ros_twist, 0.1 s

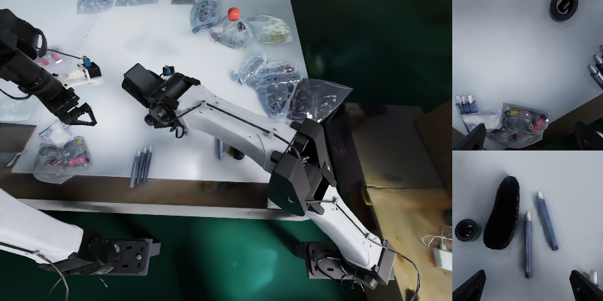R 386 144 93, 56 13 -82, 18 -98 -3, 92. L 358 405 138, 9 -2 -100, -66 -75 -4, 94. Camera 51 -3 554, 42 1 -91, 1 -100 -1

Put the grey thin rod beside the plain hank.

right_twist: {linear: {x: -0.001, y: 0.000, z: -0.008}, angular: {x: -0.02, y: 0.04, z: 0.00}}
right_gripper: {position: 0.095}
left_twist: {linear: {x: 0.000, y: 0.000, z: 0.000}, angular: {x: 0.00, y: 0.00, z: 0.00}}
left_gripper: {position: 0.095}
